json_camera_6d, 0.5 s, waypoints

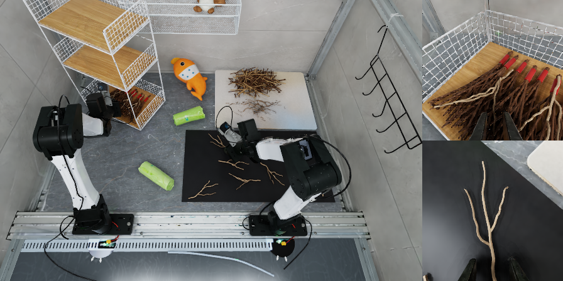R 76 34 999, -41 6 91, 73 -58 37, 30. L -438 -171 1058, -13 -55 83, 99 -5 13, 16. Camera 891, 3 -51 -86
{"right": {"position": [0.076, 0.034, 0.999], "rotation": [-0.547, -0.813, -0.199, 0.728, -0.579, 0.367], "gripper": 0.030}, "left": {"position": [-0.438, -0.171, 1.058], "rotation": [0.026, -0.835, -0.550, 0.991, -0.053, 0.126], "gripper": 0.016}}

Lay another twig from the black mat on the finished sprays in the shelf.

{"right": {"position": [0.076, 0.036, 1.000], "rotation": [-0.551, -0.814, -0.184, 0.731, -0.577, 0.365], "gripper": 0.010}, "left": {"position": [-0.439, -0.170, 1.060], "rotation": [0.026, -0.836, -0.548, 0.990, -0.056, 0.132], "gripper": 0.016}}
